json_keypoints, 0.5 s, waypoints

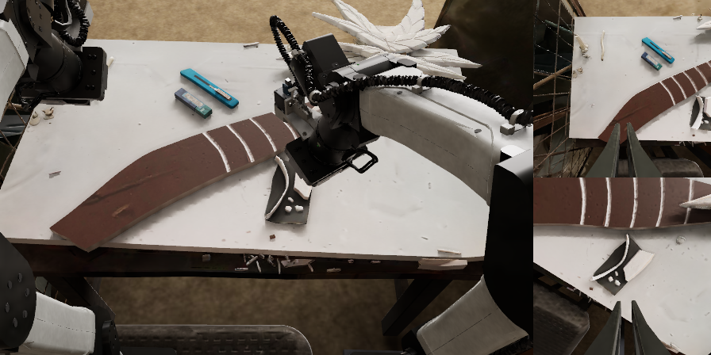R 283 -68 96, 20 14 -97, 58 -82 0, 14. L 334 257 206, 46 0 -89, 0 -100 0, 9. Camera -117 4 692, 54 0 -84, 2 -100 2
{"right": {"points": [259.6, -85.6, 212.7, 273.3, -54.8, 96.3, 292.8, -82.2, 96.2]}, "left": {"points": [277.9, 256.4, 312.1, 333.8, 242.0, 205.9, 333.7, 271.2, 205.9]}}

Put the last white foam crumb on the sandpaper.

{"right": {"points": [236.6, -121.8, 259.9, 270.9, -97.8, 146.3, 277.2, -129.7, 146.1]}, "left": {"points": [279.0, 256.1, 312.3, 334.5, 242.3, 205.8, 334.4, 270.8, 205.9]}}
